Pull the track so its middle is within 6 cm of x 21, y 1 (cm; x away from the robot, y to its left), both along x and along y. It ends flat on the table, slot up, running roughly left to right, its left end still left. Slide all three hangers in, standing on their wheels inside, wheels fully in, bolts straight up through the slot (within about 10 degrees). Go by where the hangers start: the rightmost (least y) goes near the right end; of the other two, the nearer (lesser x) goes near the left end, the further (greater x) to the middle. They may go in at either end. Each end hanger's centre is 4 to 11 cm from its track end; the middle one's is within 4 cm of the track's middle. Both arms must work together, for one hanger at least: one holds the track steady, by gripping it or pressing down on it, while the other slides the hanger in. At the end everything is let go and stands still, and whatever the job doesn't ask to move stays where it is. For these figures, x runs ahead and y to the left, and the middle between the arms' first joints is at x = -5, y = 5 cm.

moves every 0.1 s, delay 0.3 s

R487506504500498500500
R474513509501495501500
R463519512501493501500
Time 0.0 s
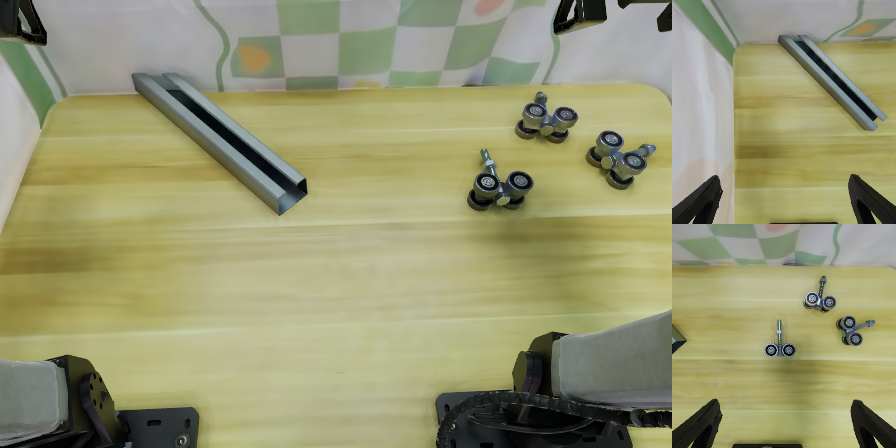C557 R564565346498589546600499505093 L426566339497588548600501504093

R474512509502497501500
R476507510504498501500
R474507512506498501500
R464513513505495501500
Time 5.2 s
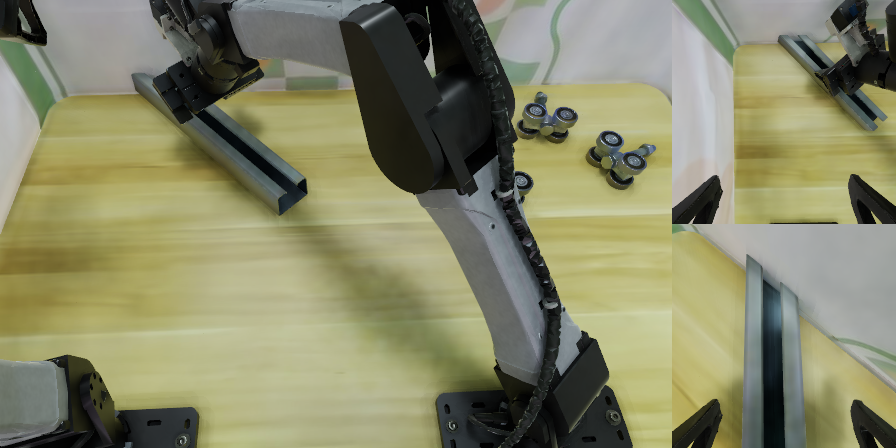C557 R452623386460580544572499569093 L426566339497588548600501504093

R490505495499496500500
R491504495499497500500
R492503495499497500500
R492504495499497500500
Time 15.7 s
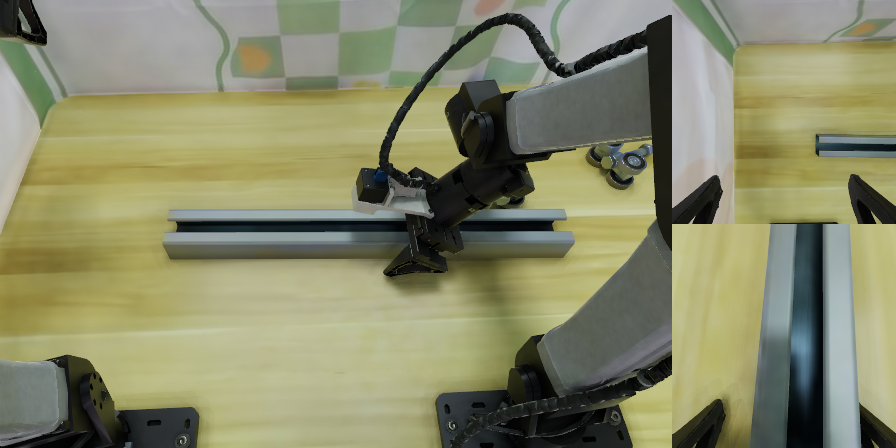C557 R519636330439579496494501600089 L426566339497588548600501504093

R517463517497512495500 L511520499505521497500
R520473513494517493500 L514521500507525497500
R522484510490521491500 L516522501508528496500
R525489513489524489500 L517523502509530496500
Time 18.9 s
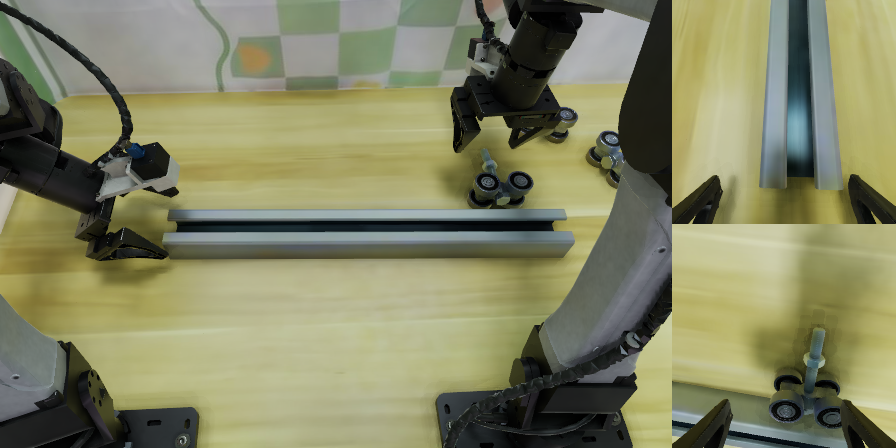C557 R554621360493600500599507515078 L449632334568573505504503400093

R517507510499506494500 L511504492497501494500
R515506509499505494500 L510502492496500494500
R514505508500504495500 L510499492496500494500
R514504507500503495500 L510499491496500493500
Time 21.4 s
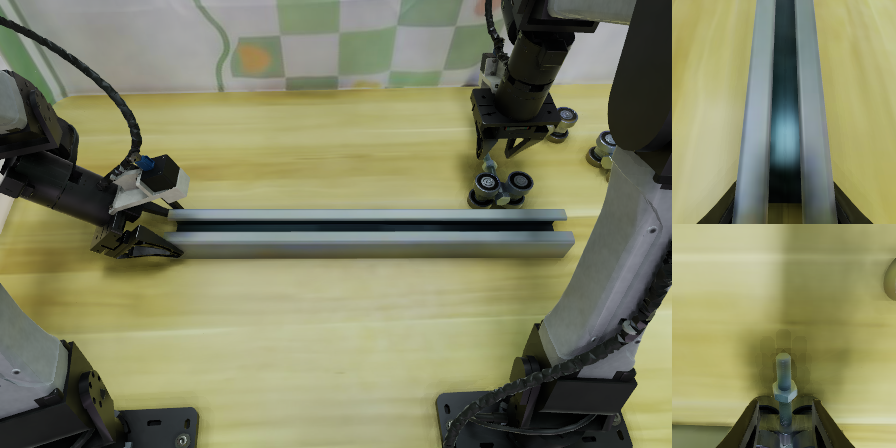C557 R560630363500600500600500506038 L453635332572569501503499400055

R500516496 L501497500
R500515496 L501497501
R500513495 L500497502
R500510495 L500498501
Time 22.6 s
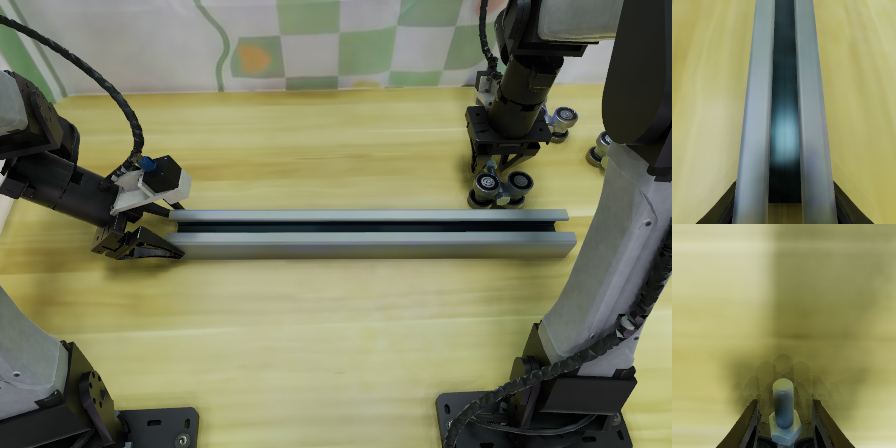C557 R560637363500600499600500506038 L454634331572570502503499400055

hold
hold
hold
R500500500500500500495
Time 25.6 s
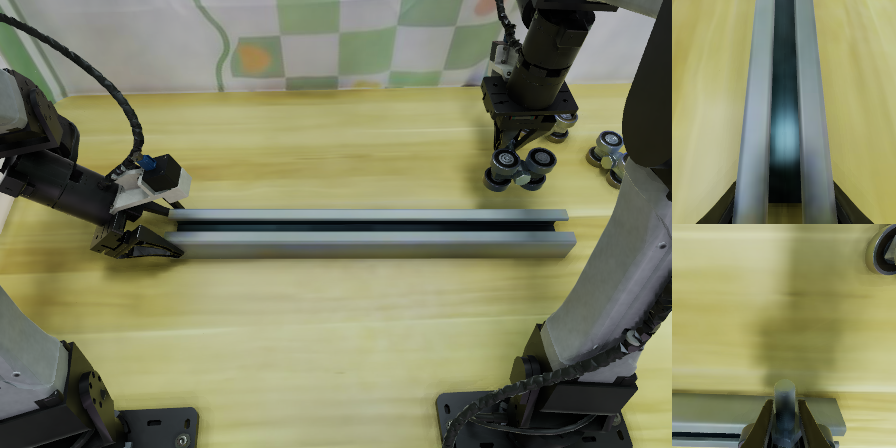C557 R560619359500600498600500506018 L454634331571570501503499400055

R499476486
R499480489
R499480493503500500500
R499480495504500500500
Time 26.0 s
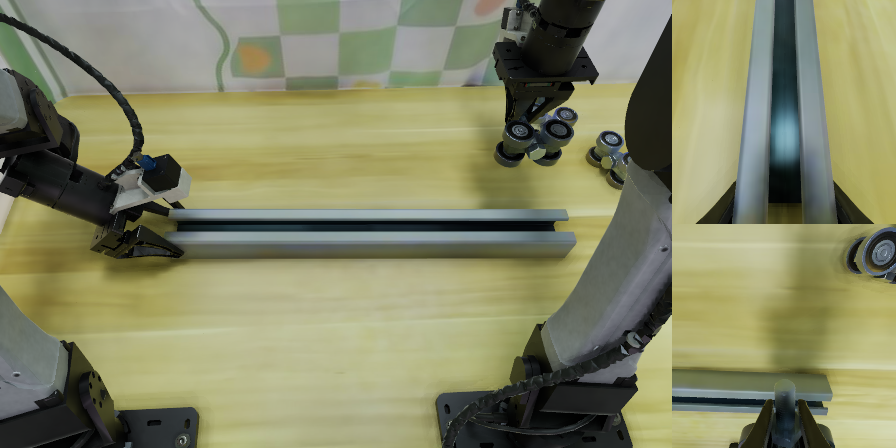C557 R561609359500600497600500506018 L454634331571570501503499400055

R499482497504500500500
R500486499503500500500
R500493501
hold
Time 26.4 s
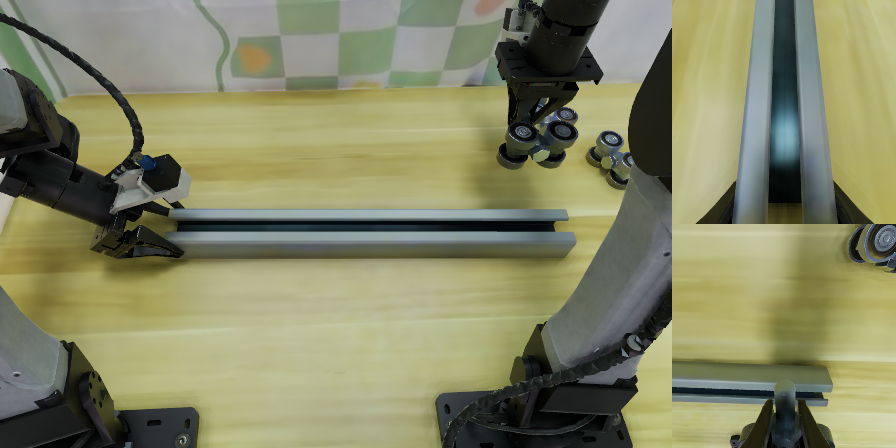C557 R560607357500600497600500506018 L454634331571570502503500400055

R500502501
R500502501
R500502501
R500502501
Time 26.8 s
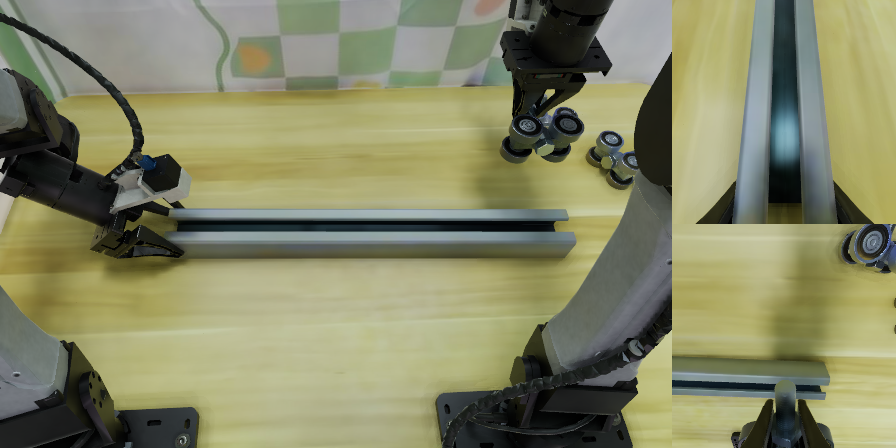C557 R560603356500600499600500506018 L454634331571570502502500400055

R500502501
R500502501
R500502501
R500502501
R500502501
R500502501
R500502501
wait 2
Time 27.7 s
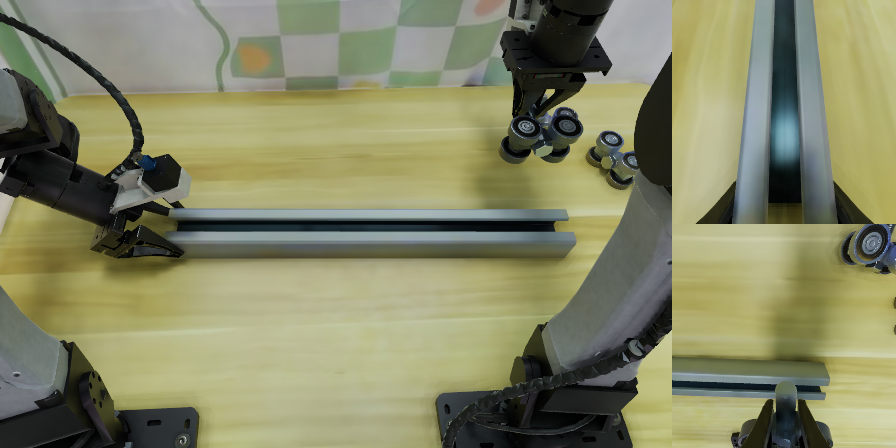C557 R560603357500600499600500506018 L454634332571570502502500400055

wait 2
R511504495507501500505
R522507491515502499500
R531506488523504498500
R533497494529503497500
R533493504533502497500
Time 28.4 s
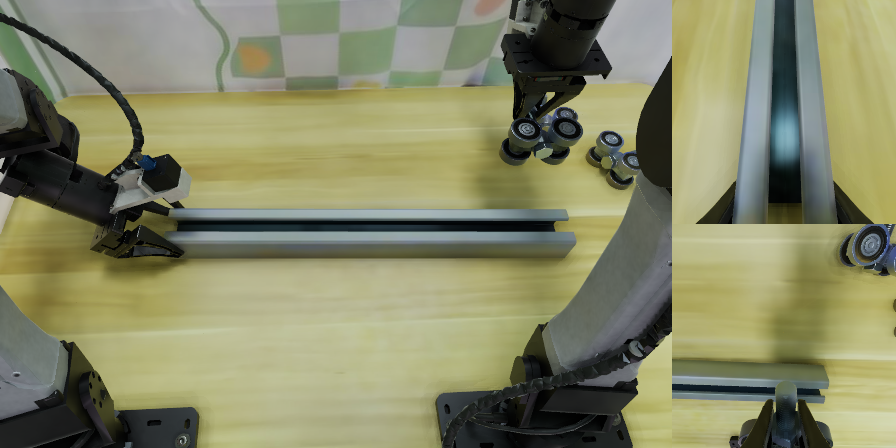C557 R562606355500600500600499505018 L454634332571570502502500400055

R532495509534501497500
R532498509533501497500
R532496511534500496500
R533493513536499495500
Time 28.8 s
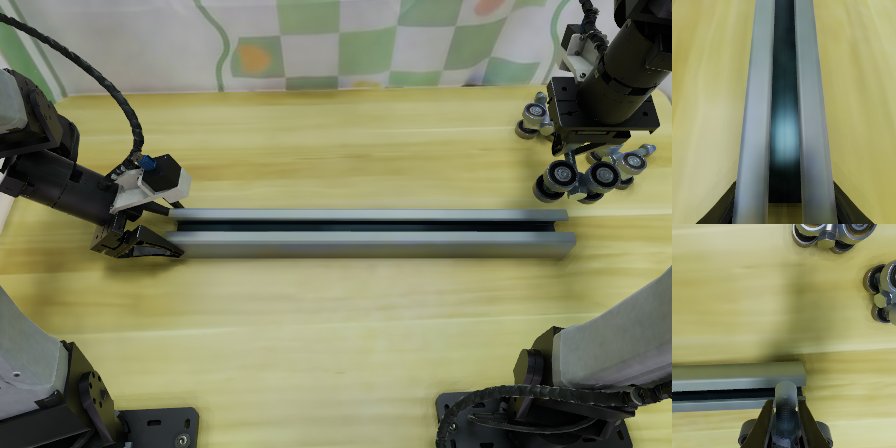C557 R575609345504597523600497496018 L454634332571570502502500400055

R534489515537499494500
R534487516538498494500
R535484517538498493500
R535481517539497491500
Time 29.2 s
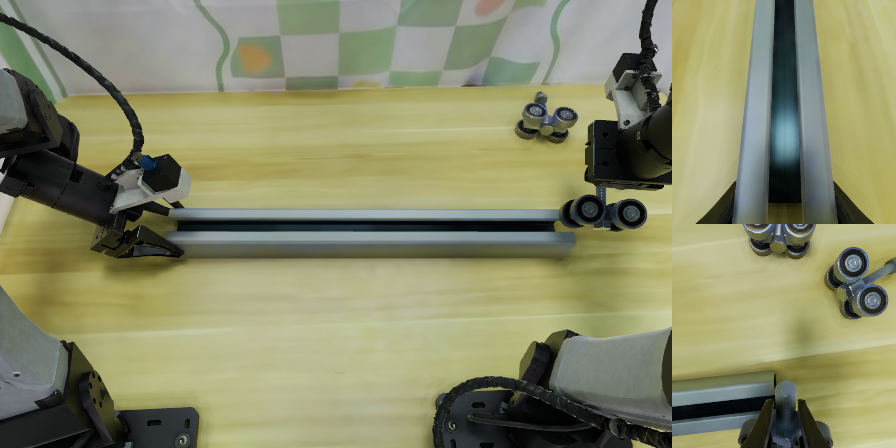C557 R584614340507591542599497489018 L454634332571570502502500400055

R536478517540497490500
R536475516541496489500
R536472516541496487500
R526469520533494487500
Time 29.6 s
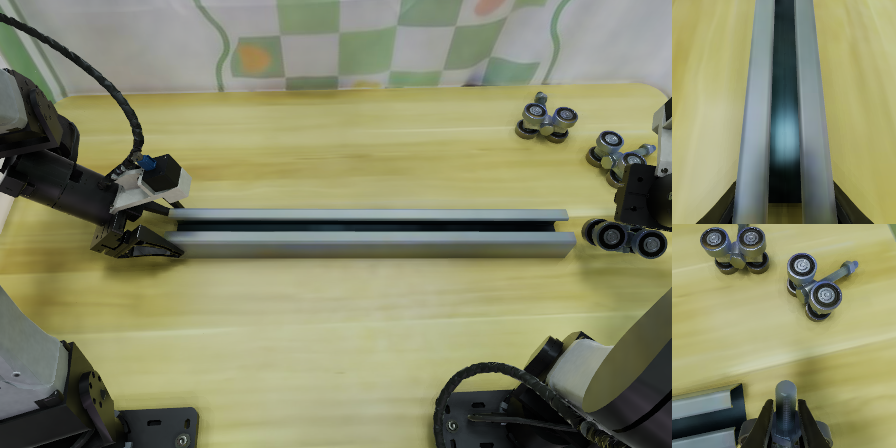C557 R595619336511578562598501481018 L454634332571570502502500400055

R519471519533494486500
R516472517534494485500
R512474513529495488500
R506473513525496488500
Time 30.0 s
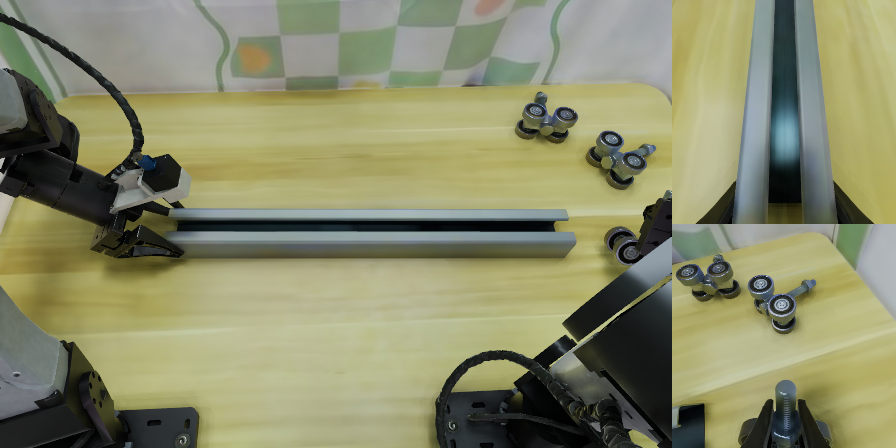C557 R604621335518558580597504476018 L454634332571570502502500400055

R498474513521496488500
R493478512520496489500
R494479512518496490500
R493481511516496491500
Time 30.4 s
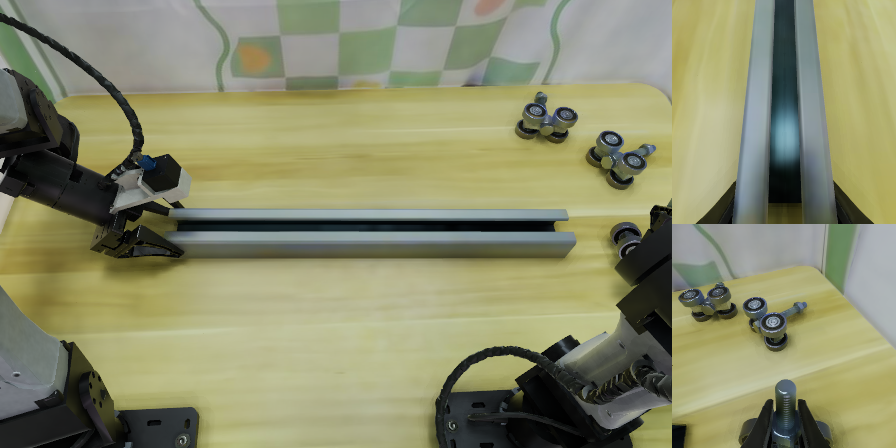C557 R607622335521544587596505474018 L454634332571570502502500400055

R492484509514496493500
R490486508513497494500
R489488507513497495500
R490487506510497495500
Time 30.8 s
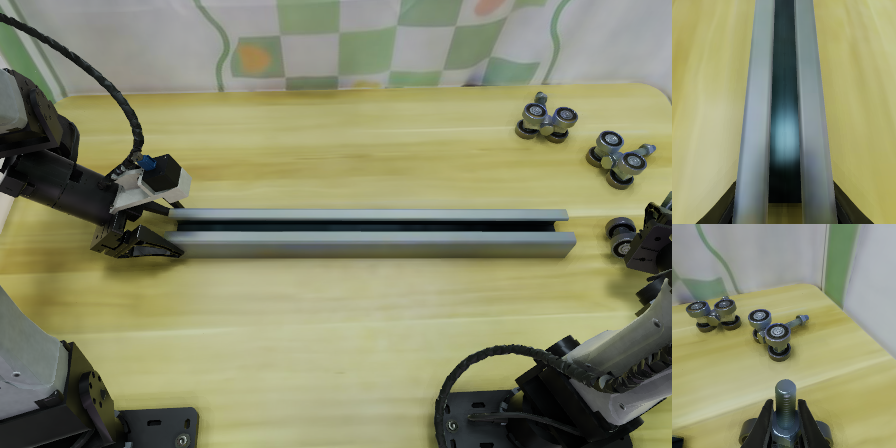C557 R605622336523533591597503474018 L454634332571570502502500400055

R493487505508497496500
R493488504506497498500
R494488504505497497500
R494488504505497497500
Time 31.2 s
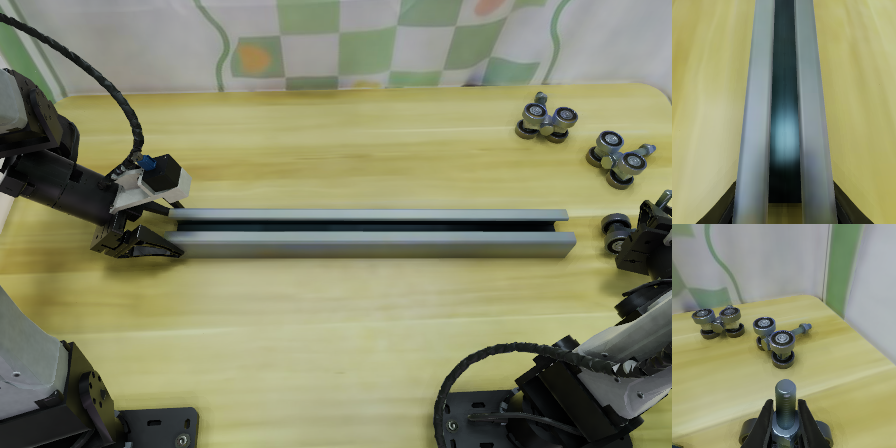C557 R604622337524526594597502474018 L454634332571570502502500400055

R495488504505497496500
R496488504505497496500
R498488504505497496500
R499489503504498495500
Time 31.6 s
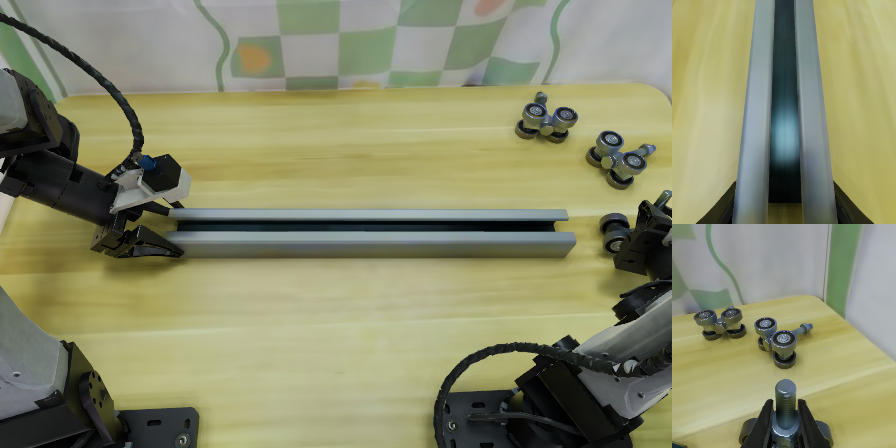C557 R604622337524525594597503474018 L454634332571570502502500400055

R501489503503499495500
R501491502502499495500
R502494501502500497500
R502495501501500497500
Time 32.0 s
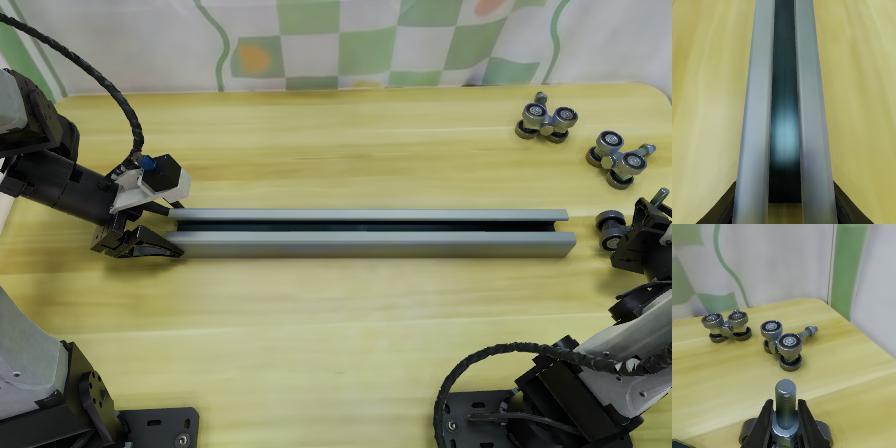C557 R602621337522523595597504476018 L454634332571570502502500400055

R502496500
hold
hold
hold
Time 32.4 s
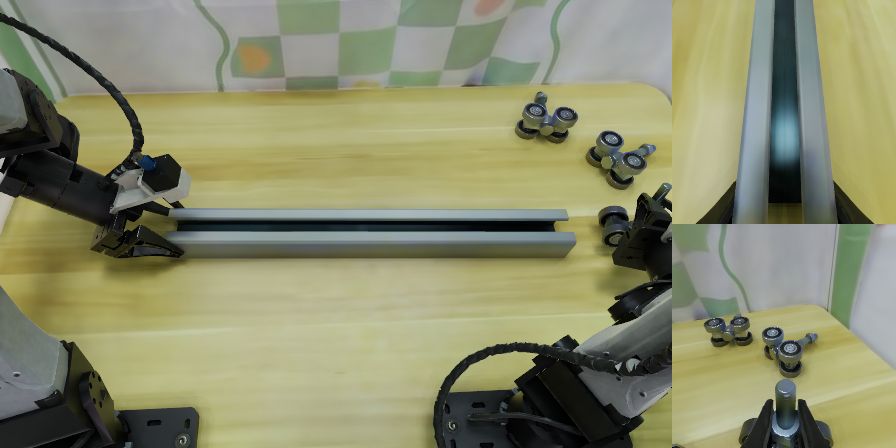C557 R602619338522521595597502477018 L454634332571570502502500400055

hold
hold
R501502500
hold
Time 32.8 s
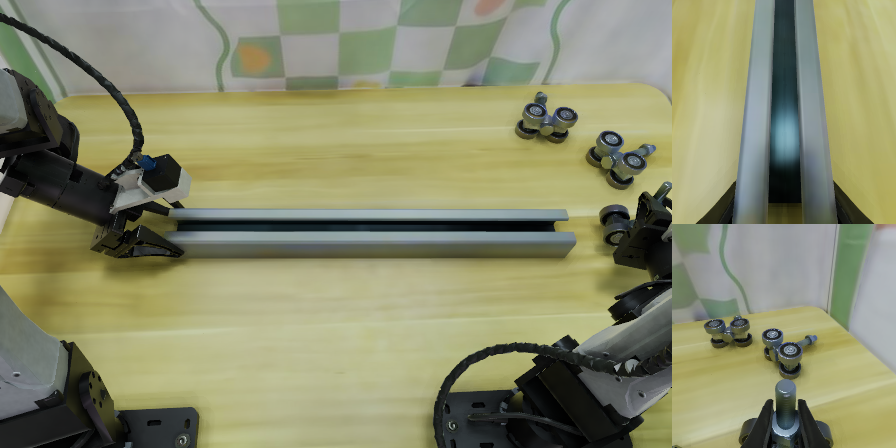C557 R602619338522520595597501477018 L454634332571570502502500400055

hold
hold
R502505500
R502509500
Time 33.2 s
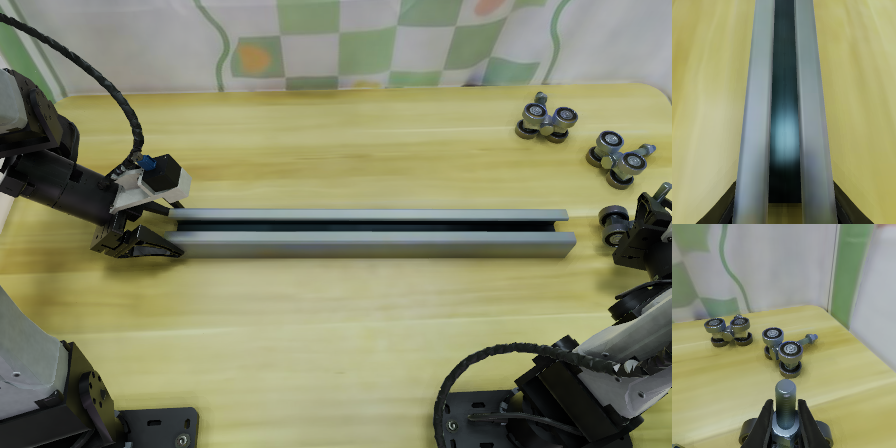C557 R602619338522521595597501477018 L454634332571570502502500400055

R502512500
R501507500
R501503500
R501503499501501500519
R500502499501501500519
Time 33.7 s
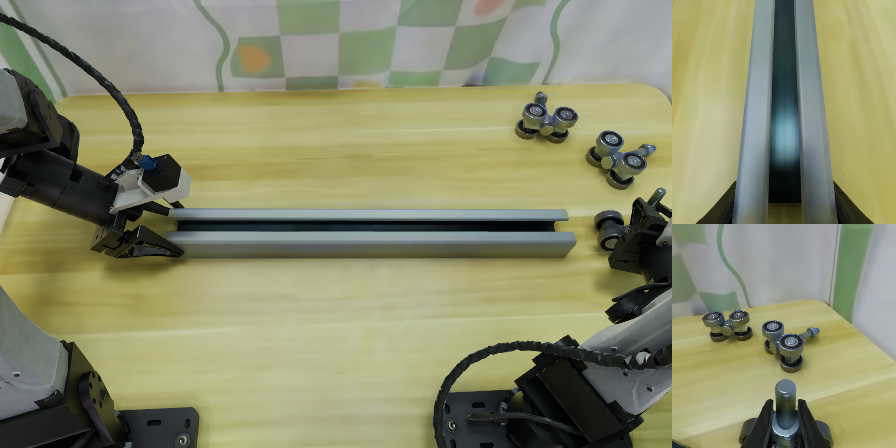C557 R602622338521522595597502478018 L454634332571570502502500400055

R500504499500501502513
R498511497497501505500
R497515497496501507500
R497516497496501508500
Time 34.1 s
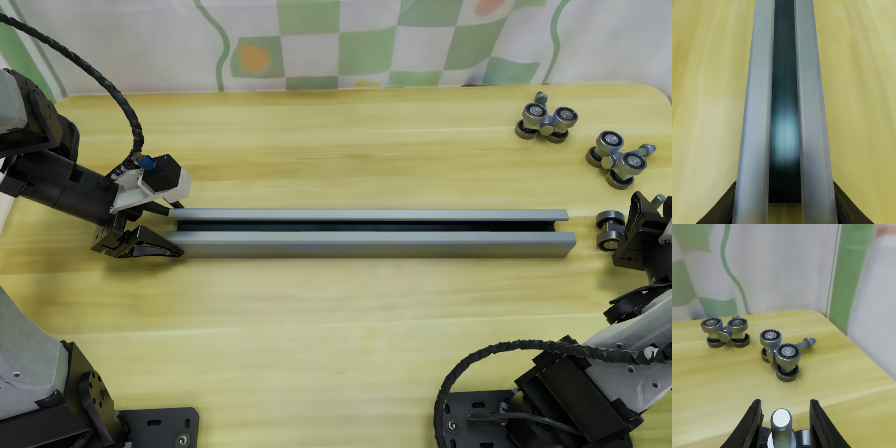C557 R603619338522517596597496478035 L454634332571570502502500400055

R497516496488501509500
R497513495481501509500
R499507495476501507500
R497516495471501509500
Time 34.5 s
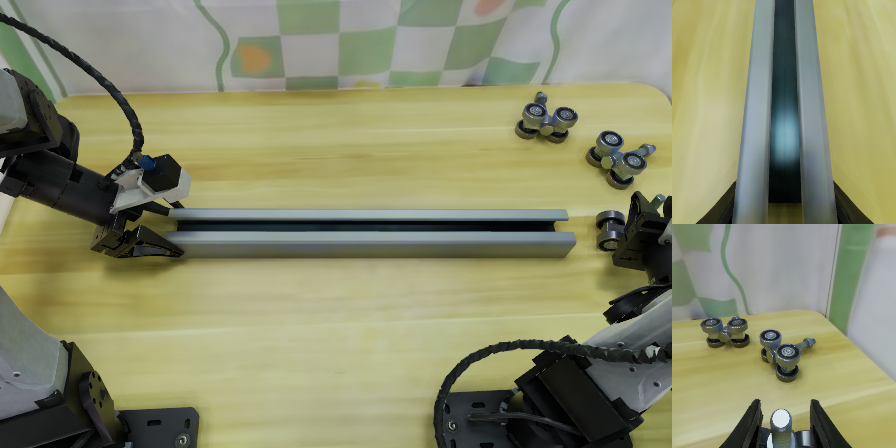C557 R603622338521520596598500478036 L454634332571570502502500400055

R491534491465502516500
R488540487463503518500
R488533485463502515500
R490526485465502512500
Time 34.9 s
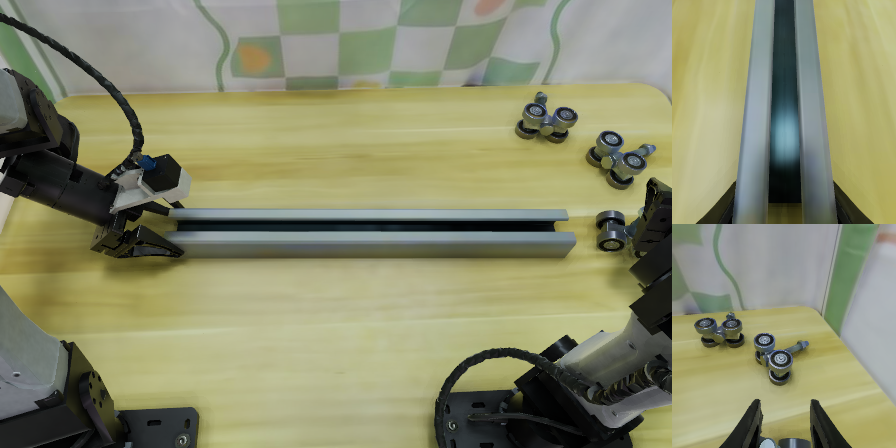C557 R605615340523532592597494478036 L454634332571570502502500400055

R491520485466501509500
R491517484466501508500
R491516483466501508500
R492515482466501508500
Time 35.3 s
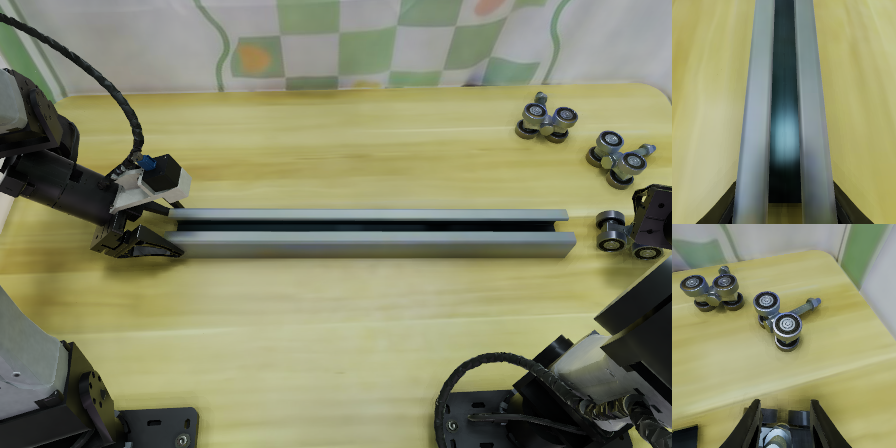C557 R604621339517563575598500478036 L454634332571570502502500400055

R492513481467501507500
R493511481467501507500
R493508483476501505500
R494506484484501503500
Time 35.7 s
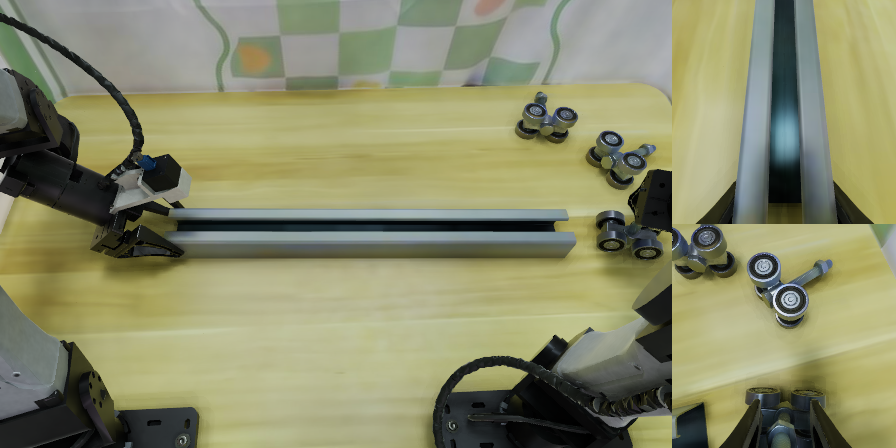C557 R603623338511583554598501478036 L454634332571570502502500400055

R493504485490501502500
R495501490494500501500
R497499494496500500500
R498498496497500500500
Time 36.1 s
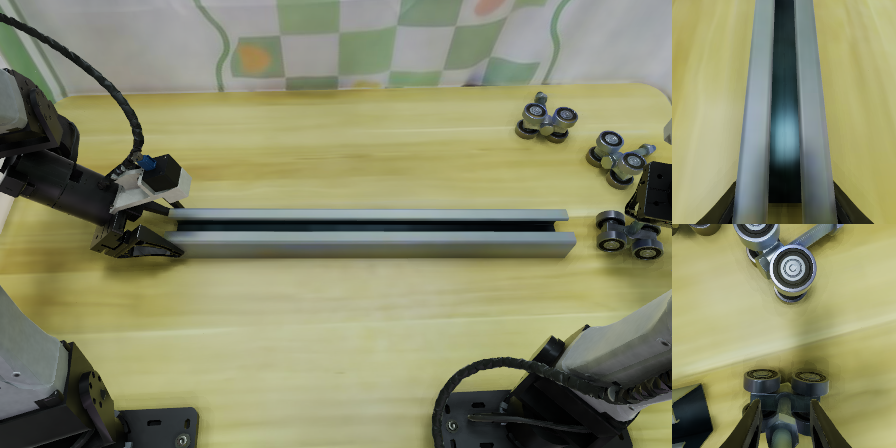C557 R602625336508592539598501478036 L454634332571570502502500400055

R499497498
R499497500
R500498500
hold
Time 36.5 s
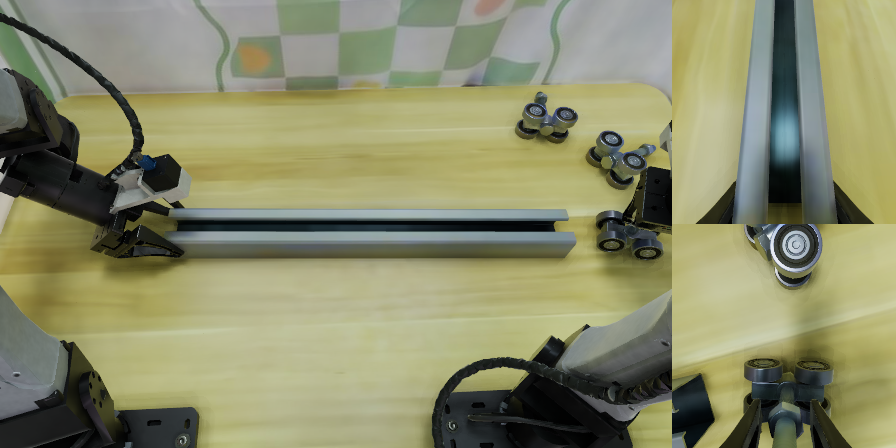C557 R601626334507593535597501477036 L454634332571570502502500400055

hold
R501498501
R501498501
R501498501
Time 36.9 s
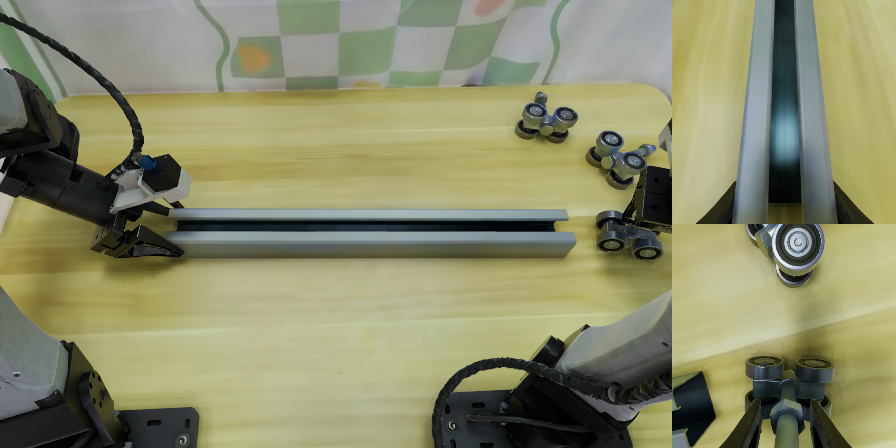C557 R601626334507594534597501478036 L454634332571570502502500400055

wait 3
R502498503501502499500
R503497505501504499500
R503497505501504499500
R503498504
R503500502
R502500502
R502500502
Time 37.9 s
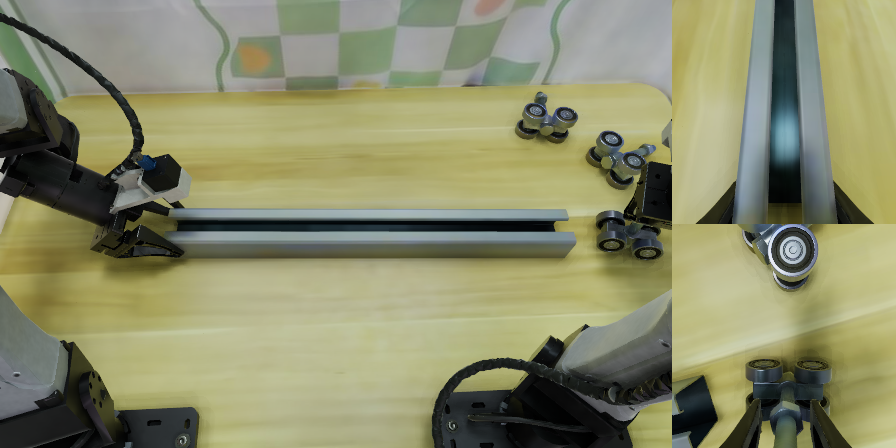C557 R602625334508593535597501475036 L454634332571570502502500400055

R502500502
R502500502
hold
hold
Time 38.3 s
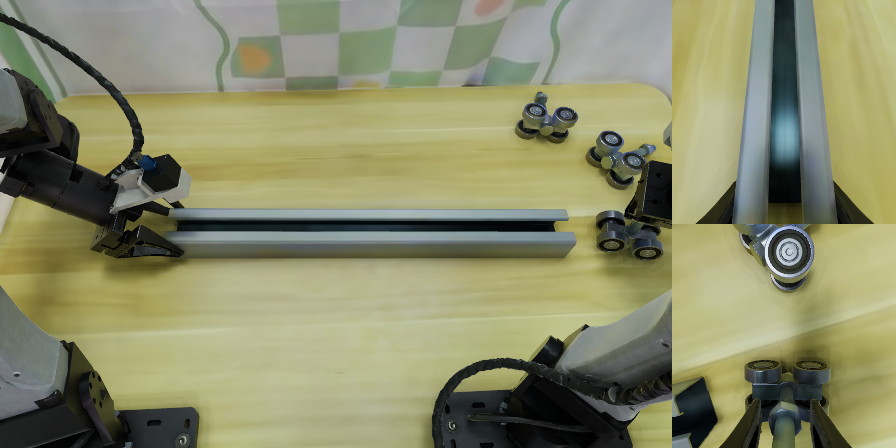C557 R602625335509593535597500474036 L454634332571570502502500400055

hold
hold
hold
R499501500499500501495
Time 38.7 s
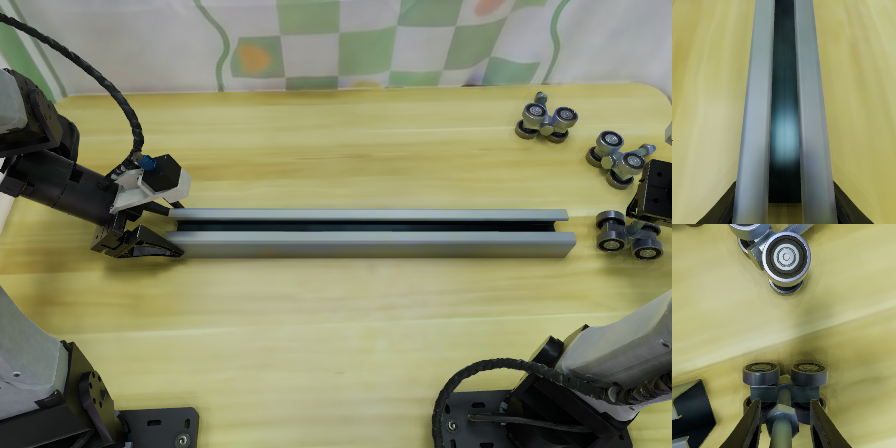C557 R602625335510593535597500474036 L454634332571570502502500400055

R499501500499500501495
R499501499499500501492
R499502498499500501492
R499503498499500501492
R498503498499500501492
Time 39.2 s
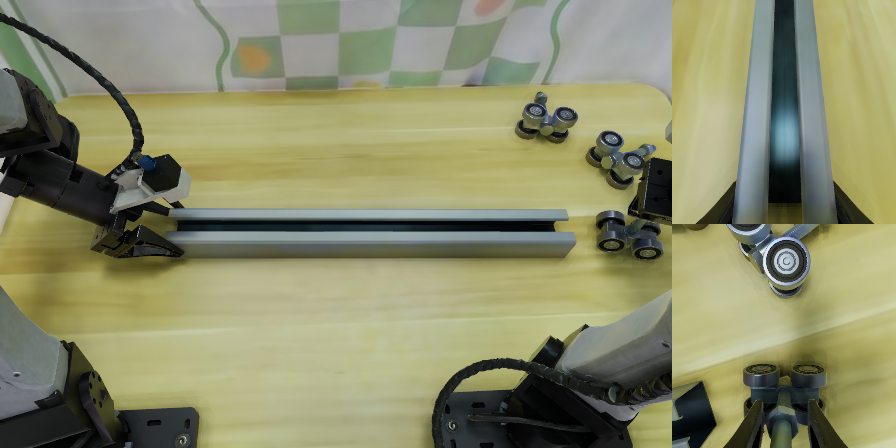C557 R602624335510593536597499474031 L454634332571570502502500400055

R498503498499500501492
R499503498499500501492
R499502498499500501492
R499502498499500501492
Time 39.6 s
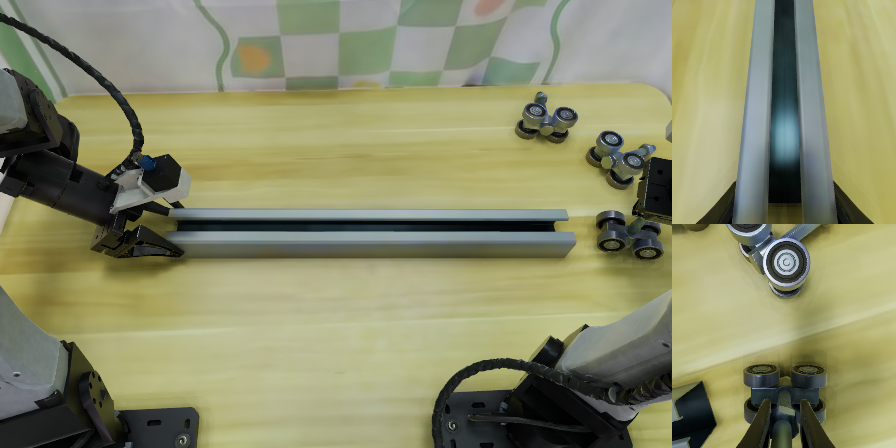C557 R602624335510593536597500474020 L454634332571570502502500400055

R499502498499500501495
R500502498499500501506
R494494499499498501500
R488485500499496500500
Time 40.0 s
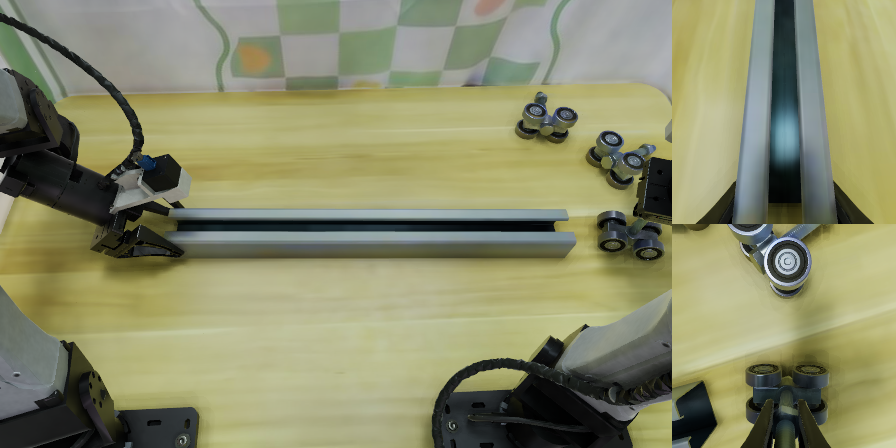C557 R602624335510593536597500474018 L454634332571570502502500400055

R489485500500496500500
R492485501501496499500
R497486502503498498500
R499487504504498498500
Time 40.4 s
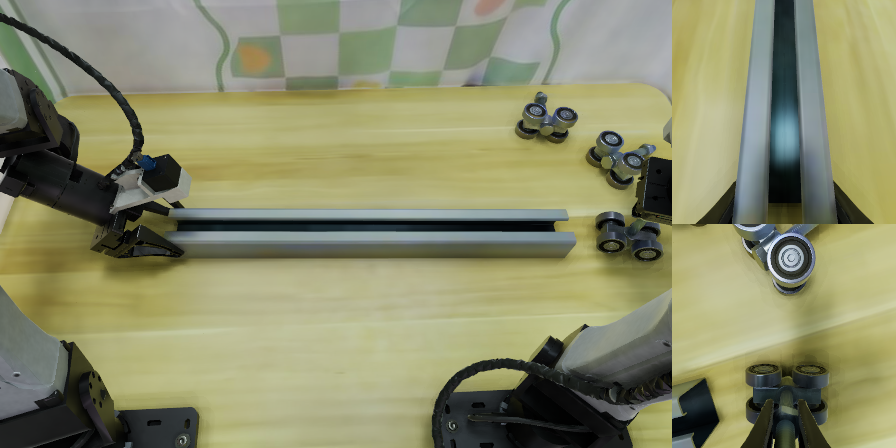C557 R600624335507594533597501476018 L454634332571570502502500400055

R500487505504498497500
R501487505504498497500
R501487506504499497500
R503488508505499497500
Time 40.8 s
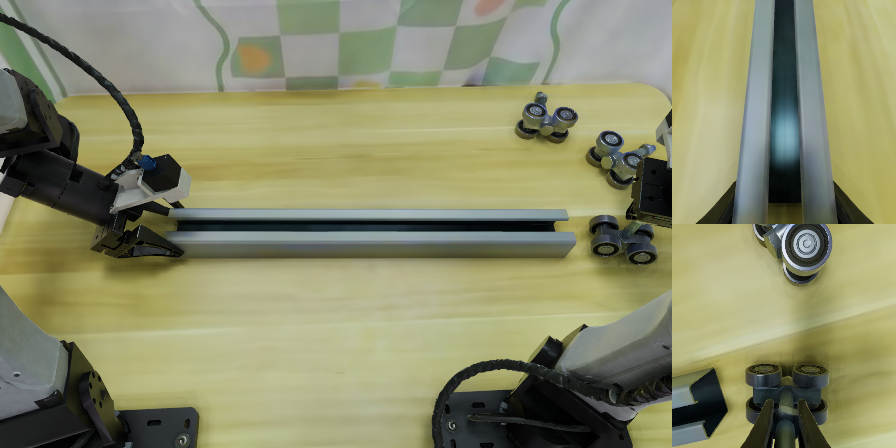C557 R599624334506595531597502476018 L454634332571570502502500400055

R504490508505499497500
R505493507504499498500
R504495506503500498500
R503497505
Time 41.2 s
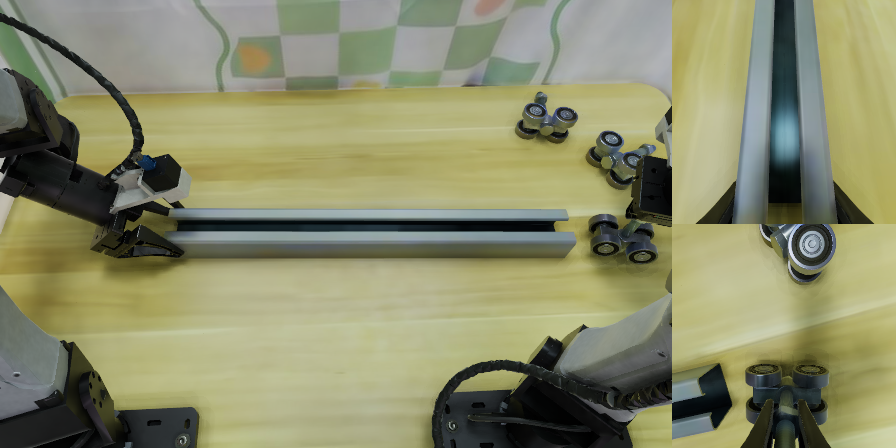C557 R598622333506595532597501477018 L454634332571570502502500400055

R502498504
R501499503
R500499502
hold
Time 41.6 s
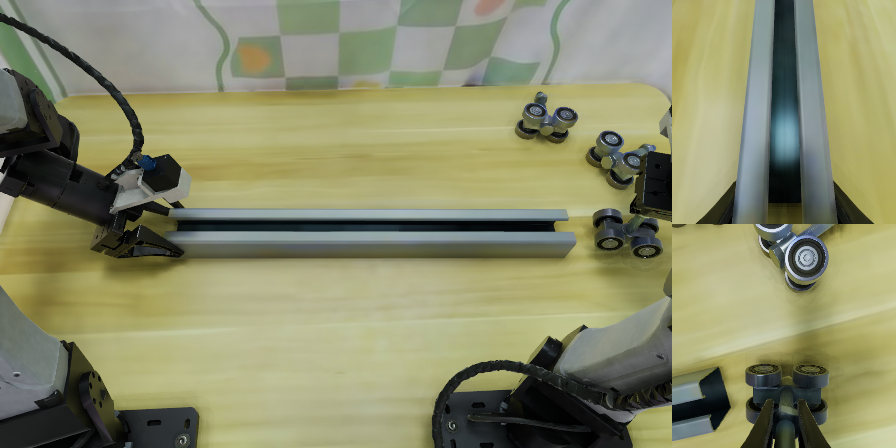C557 R599621335508594534597500478018 L454634332571570502502500400055

hold
hold
hold
hold
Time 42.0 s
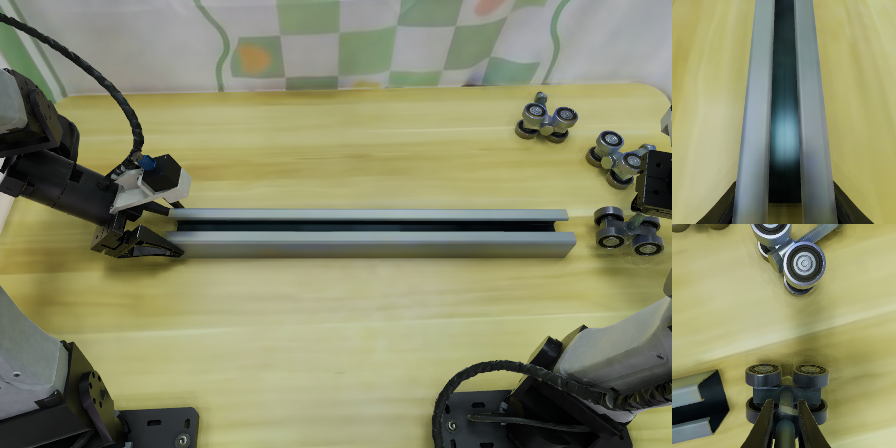C557 R599621335508593535597500478018 L454634332571570502502500400055

R495502499
R491504498
R488506497
R488510494
R488514492497500502500
R489514491496500502500
R490513492496500501500
